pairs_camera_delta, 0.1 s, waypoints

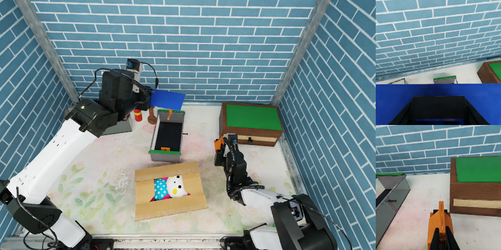R 151 90 884, -9 -56 82, 99 3 13, 6. L -155 -117 693, 17 -44 88, 98 18 -10, 56. Camera 875, 2 -64 -77

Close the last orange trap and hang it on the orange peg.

R: position x=-55 y=-37 z=-36 rotation rx=+5.9 ry=-12.1 rz=-10.2 grip=-6 | L: position x=+11 y=-8 z=-13 rotation rx=+2.7 ry=+4.2 rz=+2.5 grip=-42
